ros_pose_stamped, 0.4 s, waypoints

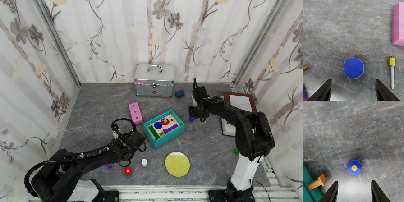R 421 -200 73, 38 2 -92, 3 -100 -1, 53. L 254 218 70, 62 32 -71, 46 -89 1, 68. Camera -127 59 881, 63 -1 -78, -1 -100 0
right_pose: {position: {x: 0.4210, y: -0.2001, z: 0.0726}, orientation: {x: -0.981, y: -0.012, z: -0.196, w: 0.005}}
right_gripper: {position: 0.0533}
left_pose: {position: {x: 0.2537, y: 0.2178, z: 0.0704}, orientation: {x: -0.898, y: -0.222, z: -0.368, w: 0.088}}
left_gripper: {position: 0.0679}

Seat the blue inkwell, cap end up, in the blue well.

right_pose: {position: {x: 0.4199, y: -0.2010, z: 0.0703}, orientation: {x: -0.981, y: -0.012, z: -0.192, w: 0.004}}
right_gripper: {position: 0.0546}
left_pose: {position: {x: 0.2783, y: 0.2287, z: 0.0378}, orientation: {x: -0.907, y: -0.177, z: -0.373, w: 0.078}}
left_gripper: {position: 0.0683}
